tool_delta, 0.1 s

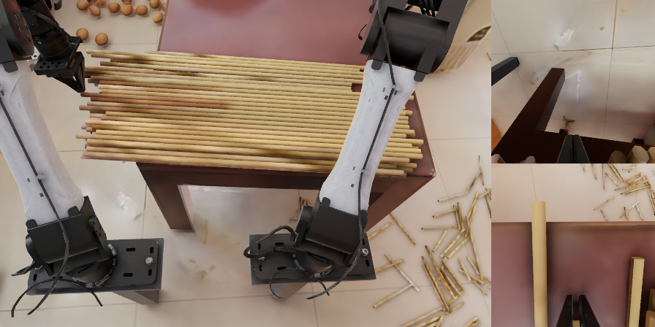R 341 593 538, 32 94 -12, -3 -12 -99, 8. L -336 601 490, 14 98 -16, 4 16 99, 3. Camera 608, 4 89 46, 100 -4 0

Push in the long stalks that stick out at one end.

R471504489496496500500 L500500500500500500501
